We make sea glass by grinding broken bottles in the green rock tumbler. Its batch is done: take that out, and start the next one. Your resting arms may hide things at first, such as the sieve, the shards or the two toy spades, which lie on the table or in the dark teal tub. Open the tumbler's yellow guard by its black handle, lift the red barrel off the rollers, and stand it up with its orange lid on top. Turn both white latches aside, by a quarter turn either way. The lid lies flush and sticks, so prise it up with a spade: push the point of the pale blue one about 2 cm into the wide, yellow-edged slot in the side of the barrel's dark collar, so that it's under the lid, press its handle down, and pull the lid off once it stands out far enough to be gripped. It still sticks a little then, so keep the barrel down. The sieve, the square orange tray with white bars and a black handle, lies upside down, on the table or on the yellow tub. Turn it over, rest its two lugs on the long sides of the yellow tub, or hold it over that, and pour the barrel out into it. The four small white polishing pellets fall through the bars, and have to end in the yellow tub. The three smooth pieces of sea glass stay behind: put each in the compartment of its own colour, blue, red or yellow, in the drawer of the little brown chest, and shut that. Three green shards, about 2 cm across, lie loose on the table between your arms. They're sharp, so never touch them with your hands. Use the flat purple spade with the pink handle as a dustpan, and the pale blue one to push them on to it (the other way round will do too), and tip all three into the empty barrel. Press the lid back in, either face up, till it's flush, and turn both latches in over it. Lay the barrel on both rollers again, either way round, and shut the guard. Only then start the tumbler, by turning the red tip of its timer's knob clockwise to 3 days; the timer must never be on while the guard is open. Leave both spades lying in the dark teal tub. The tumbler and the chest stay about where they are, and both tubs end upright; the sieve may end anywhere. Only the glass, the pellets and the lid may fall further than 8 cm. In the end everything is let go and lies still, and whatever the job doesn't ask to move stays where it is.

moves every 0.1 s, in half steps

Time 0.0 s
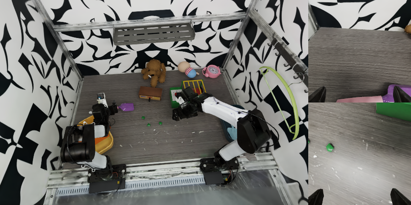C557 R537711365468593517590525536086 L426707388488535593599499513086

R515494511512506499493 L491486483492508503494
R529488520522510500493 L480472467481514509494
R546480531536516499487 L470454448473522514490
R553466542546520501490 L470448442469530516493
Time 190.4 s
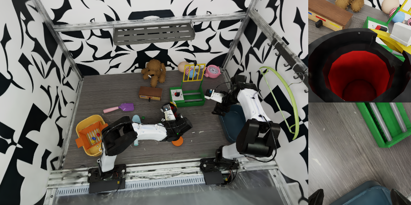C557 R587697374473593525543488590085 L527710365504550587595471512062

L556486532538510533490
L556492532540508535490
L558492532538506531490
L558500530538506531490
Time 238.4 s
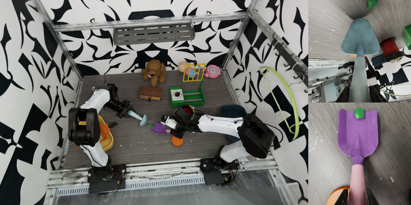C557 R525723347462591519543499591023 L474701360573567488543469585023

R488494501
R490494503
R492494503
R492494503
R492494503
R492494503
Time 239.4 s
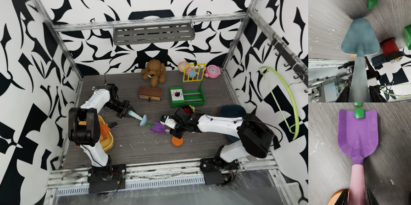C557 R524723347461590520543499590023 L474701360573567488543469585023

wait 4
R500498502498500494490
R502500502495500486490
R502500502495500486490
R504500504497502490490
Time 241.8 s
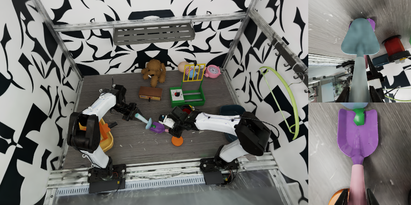C557 R523722347465592518542499591023 L483700354571569487542474587023

R502504498 L519486493511502493490
R502504498 L514486497511502493490
R502504498 L512488499509502493490
R502504498 L512486499509502493490
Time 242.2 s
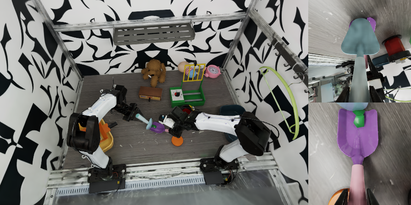C557 R523722347465592518542499591023 L484700354571569487541474587023

R502504498 L512486499511504493490
R502502498 L512486497511504493490
R502502498 L512488499509504493490
R502502498 L510488499507504492490
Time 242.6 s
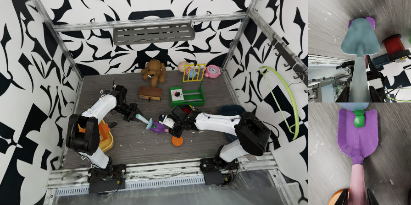C557 R523722347465592518542499591023 L484700354571570488542472586023

L510488501505502492490
L508490499502502494490
L506492498
hold
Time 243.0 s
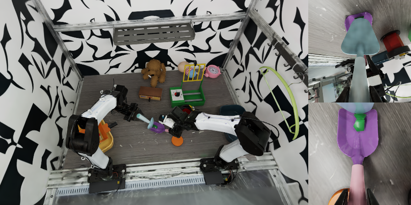C557 R523722347465592518542499591023 L485699353573568489542470586023

hold
hold
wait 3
L477482512
L456464521
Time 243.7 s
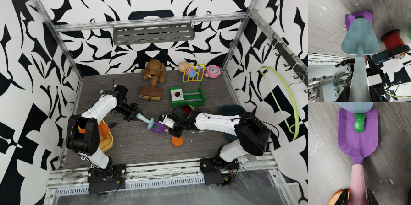C557 R523722347465592518542499591023 L484697354573568489542469585023

L437458536500492500490
L429466543498488500490
L440486530492488499490
R500496500503498508490 L440502532490484499490
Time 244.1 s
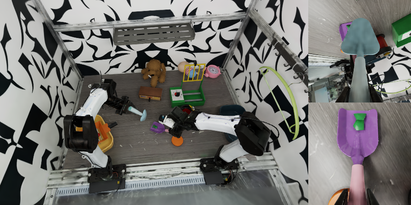C557 R523722347465592518542499591023 L474691361574568497534466588023

R500492500507498517490 L439510538490478499490
R498488498509498521490 L443512542492476499490
R494470506510496523490 L453520541494478498490
R483454515512494527490 L463528539496480498490
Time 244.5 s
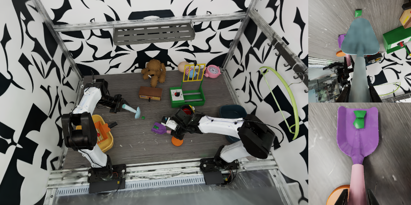C557 R526724346462591519543499590023 L465692366574567505524468592023

R475438542509484519490 L480536531496486498490
R463424568507476513490 L495546520494492498490
R457422569507474511490 L503544508492496499490
R453436575506466506490 L508542507494496500490
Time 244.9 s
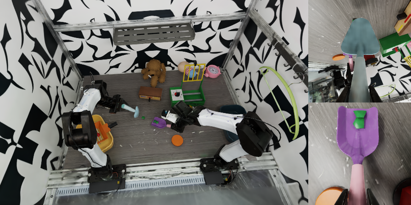C557 R525719355462591518540499592023 L464696369574567508520467593023

R461458569502460500490 L508538505494496500490
R465470566500462498490 L508536503
R465474564502464500490 L506524504
R466474552504466502490 L504518506
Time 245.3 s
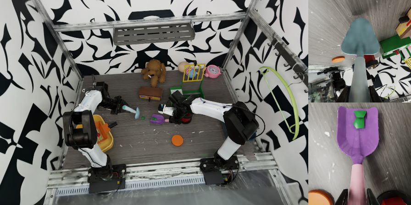C557 R523719364467594509528501596023 L465699369574567508519468593023

R467476544504470504490 L502516504
R466484532505478508490 L502516502
R467488520505484510490 L502516500
R465490516507488515490 L502516498
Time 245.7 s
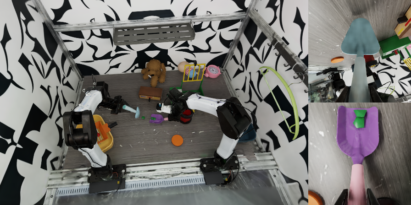C557 R522721367469595506521501598023 L465699370574567509518467593023

R465490516507490515490 L500516498
R467494516505492512490 L500512498
R469496514505492512490 L500506500
R469500512505492510490
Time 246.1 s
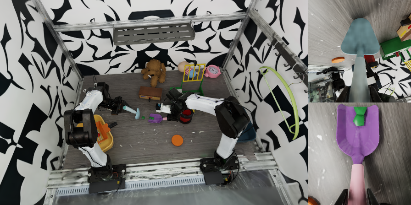C557 R521722368467594506521501598023 L465701369574567507518470594023

R471502512505494508490
R475498510505494508490
R477496506503494508490
R480492505504494506490
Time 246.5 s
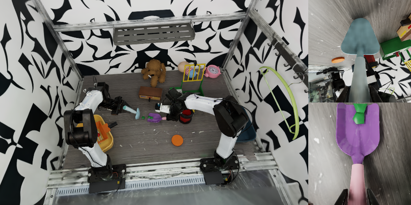C557 R520723369466594507521501598023 L465701369574567507518470594023

R480492505504494506490
R482492503504494506490
R482492503504494506490
R482492503504494506490
R484492503504494506490
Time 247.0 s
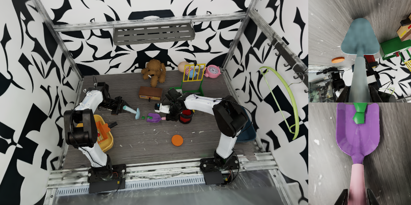C557 R519724369465594507520500598023 L465701369574567507518470594023

R488490503502496506490
R490490503
R492490503
R494490506
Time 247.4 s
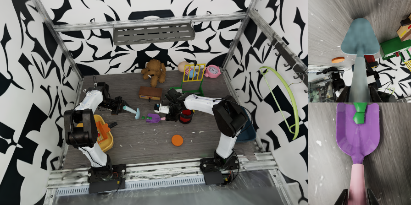C557 R518724369464593506518501598023 L465701369574567507518470594023

R494490506
R495490508
R495492508
R498494506
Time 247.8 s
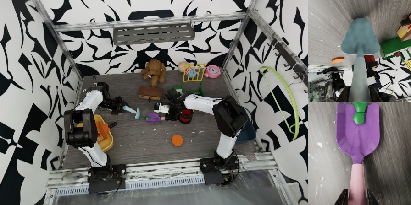C557 R517723369463593506518501598023 L465701369574567507518470594023

R500496504
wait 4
R509470487
R518440471
R529410456502504502490
R536392446
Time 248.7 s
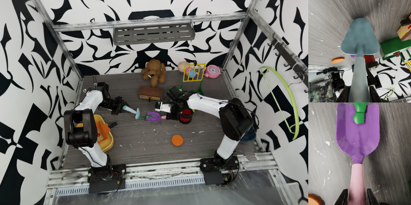C557 R519714367461592508518499598023 L465701369574567507518470594023

R545396437500506500490
R555410432496508498490
R571424433494510496490
R583432434496512496490
